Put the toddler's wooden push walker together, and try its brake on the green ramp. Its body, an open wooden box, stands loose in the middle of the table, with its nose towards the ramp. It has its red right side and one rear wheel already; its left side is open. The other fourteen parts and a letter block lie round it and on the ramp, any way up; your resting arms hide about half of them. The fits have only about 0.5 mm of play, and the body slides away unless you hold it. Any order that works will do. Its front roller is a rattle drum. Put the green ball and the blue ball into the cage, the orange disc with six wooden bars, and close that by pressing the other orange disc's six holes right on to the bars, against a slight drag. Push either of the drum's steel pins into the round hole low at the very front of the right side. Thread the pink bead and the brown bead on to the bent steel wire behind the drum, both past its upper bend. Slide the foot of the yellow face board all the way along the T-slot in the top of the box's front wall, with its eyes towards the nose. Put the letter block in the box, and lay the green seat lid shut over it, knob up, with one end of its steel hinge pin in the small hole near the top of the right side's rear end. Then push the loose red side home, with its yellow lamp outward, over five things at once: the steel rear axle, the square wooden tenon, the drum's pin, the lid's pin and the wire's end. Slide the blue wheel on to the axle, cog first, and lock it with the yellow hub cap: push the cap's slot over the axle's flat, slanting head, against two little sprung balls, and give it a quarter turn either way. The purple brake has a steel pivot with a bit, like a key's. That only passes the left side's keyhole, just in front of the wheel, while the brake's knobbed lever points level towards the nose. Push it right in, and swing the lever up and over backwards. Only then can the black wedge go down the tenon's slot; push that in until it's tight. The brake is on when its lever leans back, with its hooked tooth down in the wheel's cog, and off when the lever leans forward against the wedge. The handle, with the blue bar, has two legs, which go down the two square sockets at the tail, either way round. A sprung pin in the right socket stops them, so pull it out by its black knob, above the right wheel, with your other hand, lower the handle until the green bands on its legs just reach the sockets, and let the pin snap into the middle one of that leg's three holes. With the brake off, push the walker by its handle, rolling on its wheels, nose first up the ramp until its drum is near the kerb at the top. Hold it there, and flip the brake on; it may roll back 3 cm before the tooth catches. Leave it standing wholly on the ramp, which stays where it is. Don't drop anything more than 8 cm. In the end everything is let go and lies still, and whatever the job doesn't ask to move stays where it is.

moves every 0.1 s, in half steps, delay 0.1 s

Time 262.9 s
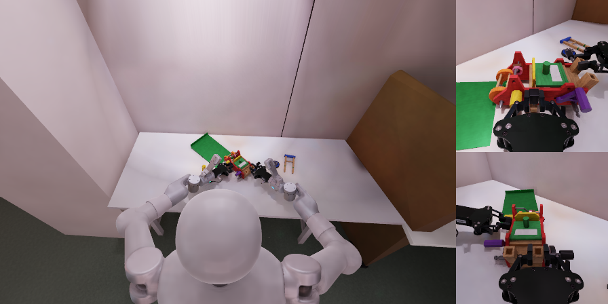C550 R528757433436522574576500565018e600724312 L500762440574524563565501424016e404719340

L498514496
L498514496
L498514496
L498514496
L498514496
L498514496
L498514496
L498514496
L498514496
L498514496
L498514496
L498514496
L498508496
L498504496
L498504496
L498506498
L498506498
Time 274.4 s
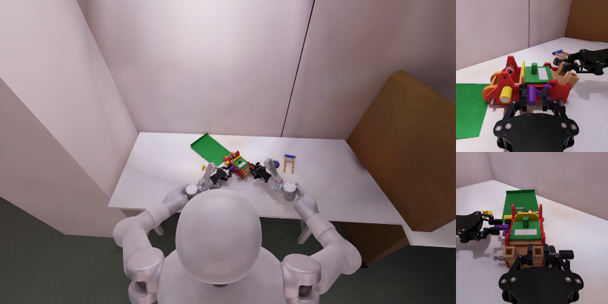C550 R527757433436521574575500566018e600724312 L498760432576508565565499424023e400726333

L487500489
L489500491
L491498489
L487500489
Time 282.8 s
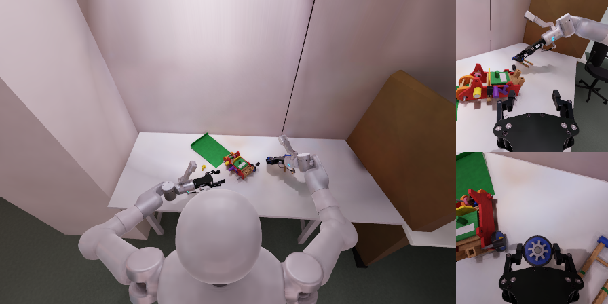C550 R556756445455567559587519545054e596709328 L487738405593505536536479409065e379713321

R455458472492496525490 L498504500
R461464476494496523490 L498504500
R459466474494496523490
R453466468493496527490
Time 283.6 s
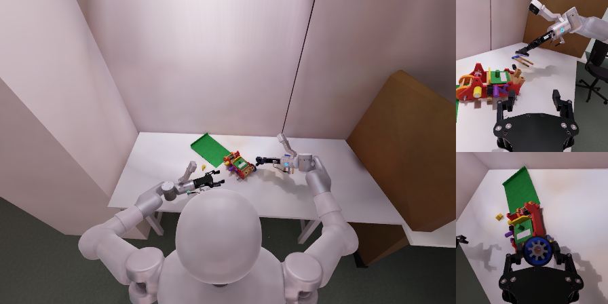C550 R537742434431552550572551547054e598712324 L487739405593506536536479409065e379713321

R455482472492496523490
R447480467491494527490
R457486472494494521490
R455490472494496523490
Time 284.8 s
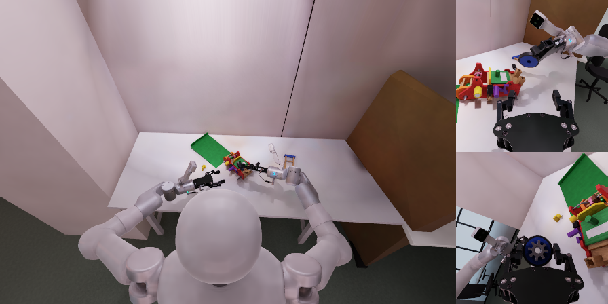C550 R508734417408513536528587541054e594725319 L487739405593506536537479409065e379713321

R468508479494496517490
R470506483494496519490
R470510481494496519490
R476510484495498515490
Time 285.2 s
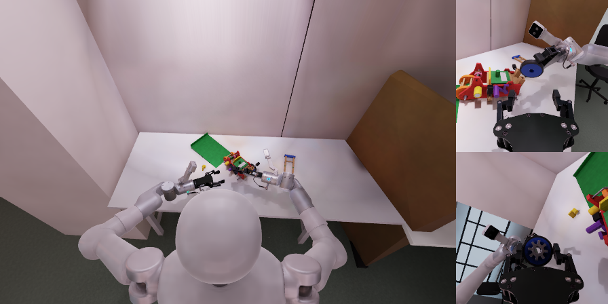C550 R502735413406505533518591538054e592729317 L487739405593506536537479409065e379713321

R483506490497498508490
R487504491497498508490
R487502493497498508490
R487508491497500508490
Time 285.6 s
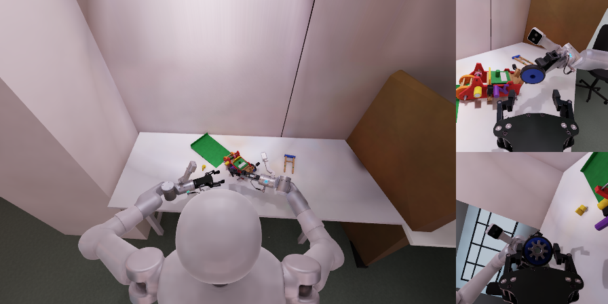C550 R499736411405499532511592537054e590731317 L487739405593506536537479409065e379713321

R487506491499500508490
R487506491499498508490
R489504493499498506490
R494504497
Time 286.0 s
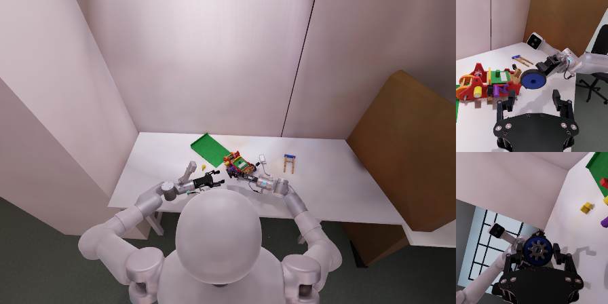C550 R496737410405494531506593536054e588733316 L487739405593506536537479409065e379713321

hold
hold
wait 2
L515500507
L527502511
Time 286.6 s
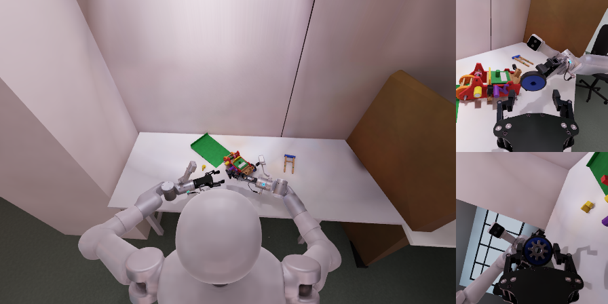C550 R496738410405494531505593535054e588733316 L487739406593506536537479410065e379713321

L533500509
L523498506
L519498506
L519498506
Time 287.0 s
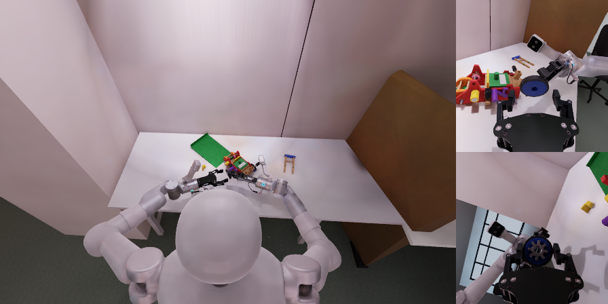C550 R496738410405494531505593535054e588733316 L492739408593506536537479410065e382714324

L518498504
L517500504
L512500503
L512498503
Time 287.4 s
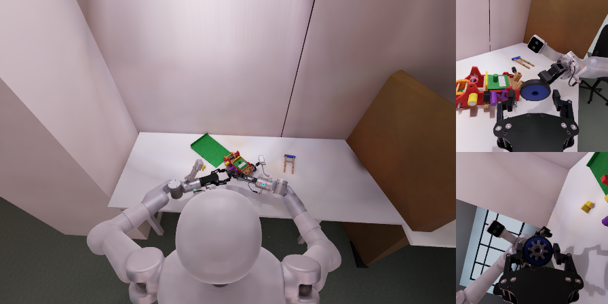C550 R496738410405494531505593535054e588733316 L494740409593506536537479410065e383715326

L515498505
L512498503
L506498499
L502498500500500500476
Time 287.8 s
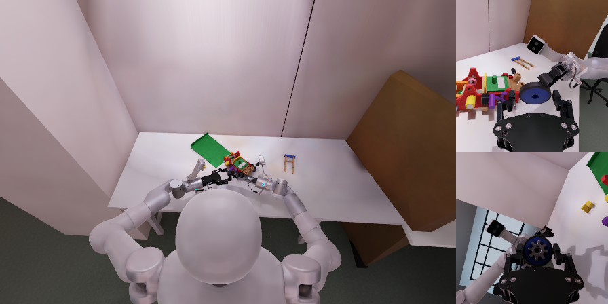C550 R496738410405493531505593535054e588733316 L496740409593506536537479409065e384716327

L502498500500500500476
L502498500500500500483
L500498502500500500489
L500498502500500500489
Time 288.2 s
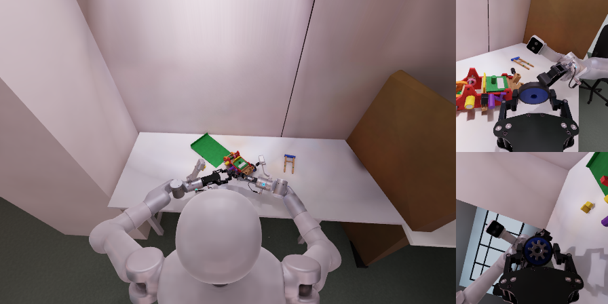C550 R496738410405493531505593535054e588733316 L496739409593506536537479409054e385716327

L500500500500500500489
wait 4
R500500498498500500514
R500500498498500500509
R500500500500500500506
R504502504
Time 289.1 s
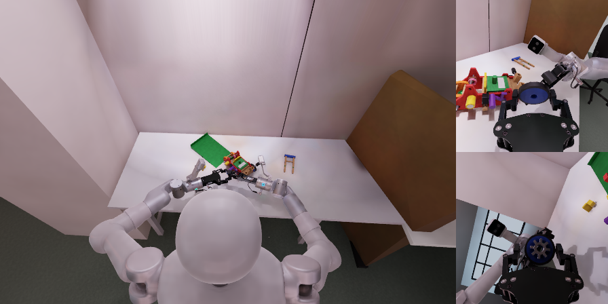C550 R495737409405493530504594535063e588733316 L496740409593506536537479410054e385716327

R502502504
hold
R518502496
R529502493
R533504491
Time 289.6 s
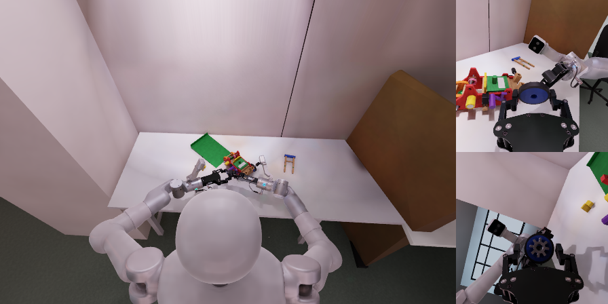C550 R498738409405493531505594535063e589733315 L496740409593506536537479410054e385716327

R519502492
R515502492
R515502492
R518502494
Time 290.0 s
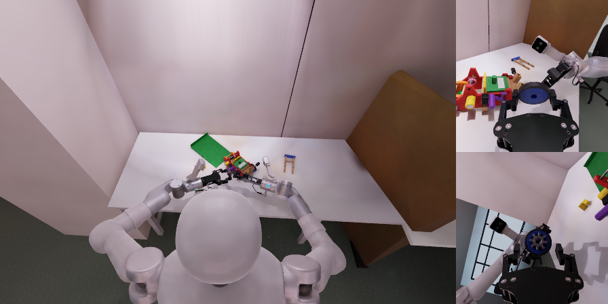C550 R502738408405493531505594535063e591732314 L496740409593506536537479409054e385716327

R516502494
R516502494
R516502494
R510502495
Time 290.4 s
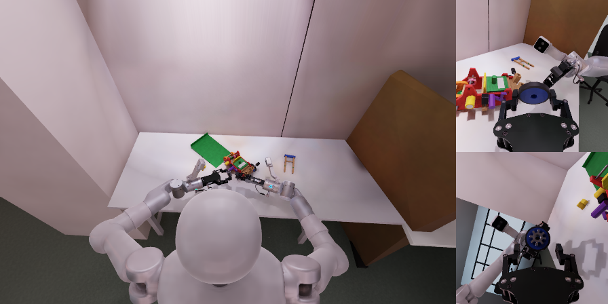C550 R505738407405493531505594535063e593732312 L496740409593506536537479409054e385716327

R504500498
hold
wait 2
R506498503507502493495 L507526507494492505490
R513496507515506486495 L511552513491484509490
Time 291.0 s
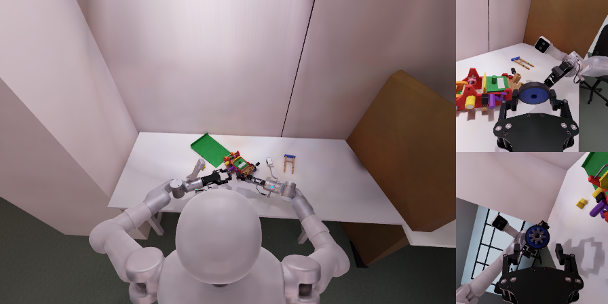C550 R506739407405494531506593535062e594731312 L496740410592507538538478410054e385716327

R517494512519508484492 L519570508489482511490
R517496512517508484495 L519572510489482511490
R515496511517506484500 L519570508489484509490
R517496512519506484495 L519570510489482509490
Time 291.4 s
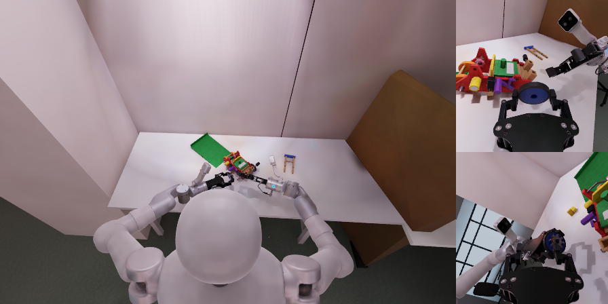C550 R509738409407501535518587546054e596729311 L499753413586516549551476418054e388719328

R519498514520508482495 L517576512487480511490
R515500511515508485500 L517560508491486509490
R517502512517508484495 L517546510495492507490
R522506516524510480500 L515542515496494504490
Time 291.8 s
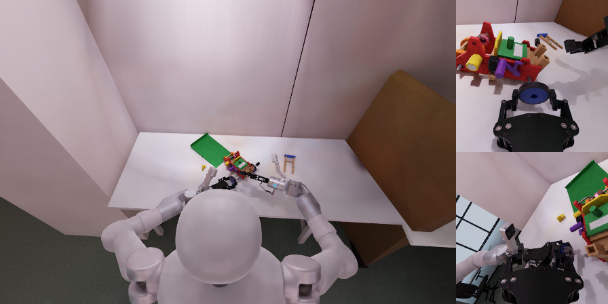C550 R512738411409507541531578555049e599727309 L502765415578525557562474426054e392724329

R526510518526510477494 L511528509e520520502
R526512516524510476500 L504512504
R526516516524510476493
R524516516524510478495
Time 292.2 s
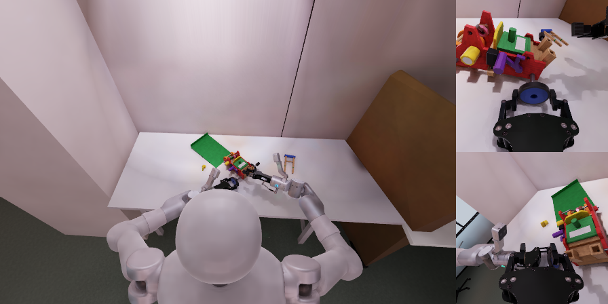C550 R518740415414513550547560565042e602725308 L504769417577526558564474427054e396726330

R524522516522510478494
R526524516524510478500
R526526516524510478500
R524530516522510476500
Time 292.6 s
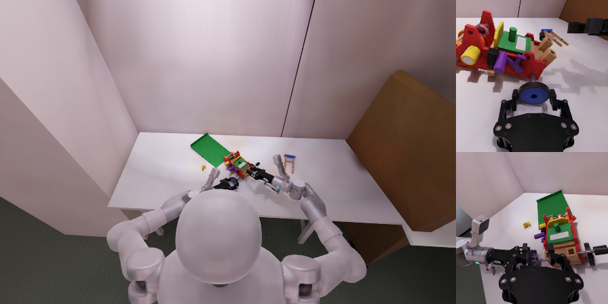C550 R523744419421517559560539570035e603724306 L504770417577526558564474427054e396727330

R524530516524510476500
R521528514522510480500
R513522507513506487500
R508520503509504489500
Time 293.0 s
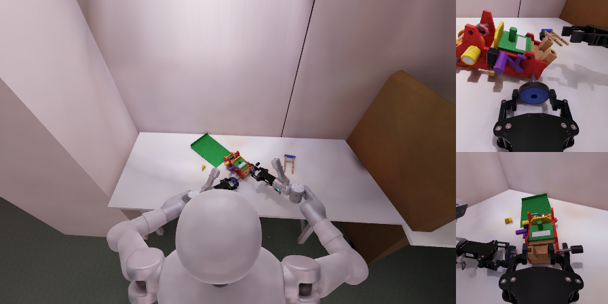C550 R528749422428519567570517570035e604724304 L504770417577527558564474427054e396727330

R511518507511506489500
R511520507511506489500
R509518505509504491500
R504512502506502495500
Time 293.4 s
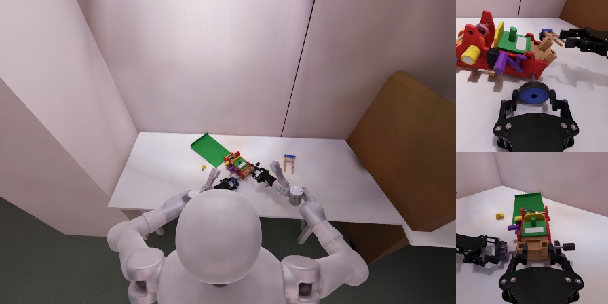C550 R530752424432519571573506568035e604725304 L504770417577527558564474427054e396727330

R504512502506502495500
R504514504507504493500
R506516503507504491500
R502512502505502493500
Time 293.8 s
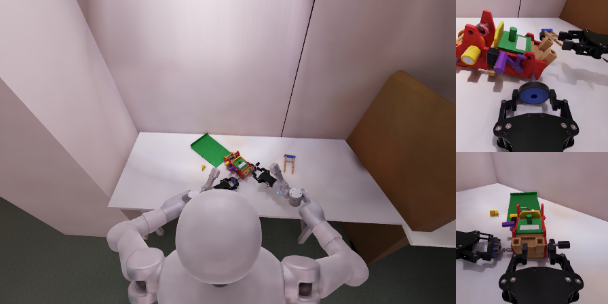C550 R532754425435518574575498566035e604725303 L504770417577527558564474427054e396727330

R502508502e494510497
R500504500e494510497
hold
hold
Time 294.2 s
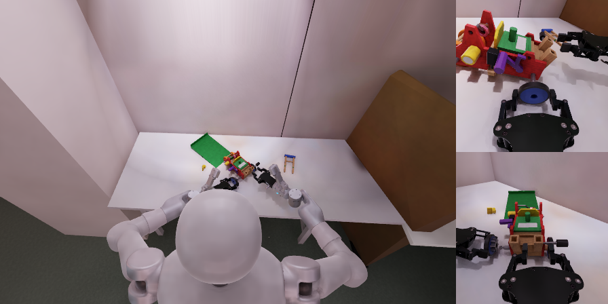C550 R532755425436519575575496566035e603727303 L504770417577527558564474427054e396727330

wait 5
R489504513
R484506524
R484504522498500502500
R488504519
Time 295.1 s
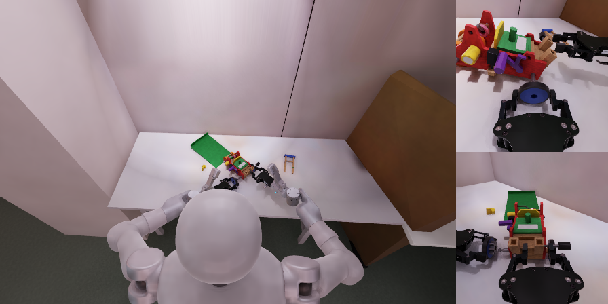C550 R530756428436519574575496566035e601728305 L504770417577527558564474427054e396727330

R490504517
R491502515
R495502511
R493502509
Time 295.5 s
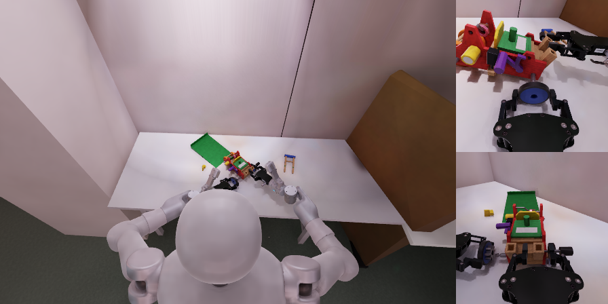C550 R528757430436519574575497566035e598729308 L504770417577527558564474427054e396727330

R493502511
R495500509500500498473
R498500504500500498473
R500500500500500500483
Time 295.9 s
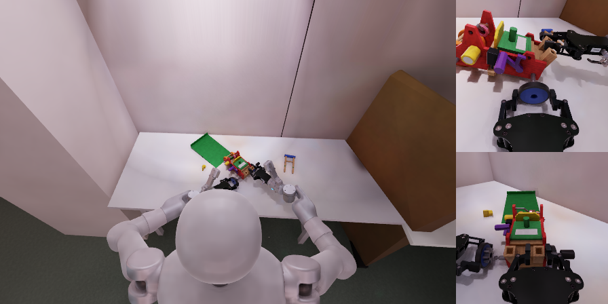C550 R527757432436519574575497566022e597729309 L504770417577527558564474427054e396727330

R500500500500500500491
R500500500500500500491
R500500500500500500491
R502500502496500502490
R502498504494500503490
R503498506492500503490
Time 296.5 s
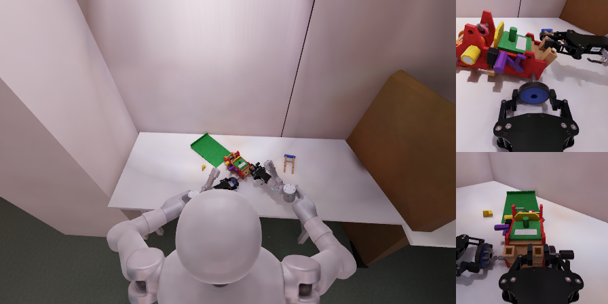C550 R527757432436520574575498566018e597729310 L504770417577527558564474427054e396727330

R503498506492500503490
R502498504
hold
hold
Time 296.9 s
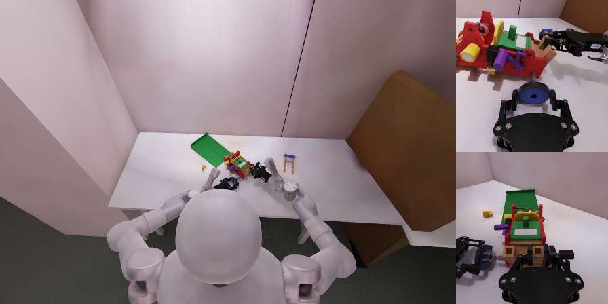C550 R527757433435522573575501566018e597729311 L504770417577527558564474427054e396727330

hold
L502502502500500500508
L506504503
L504502504
hold
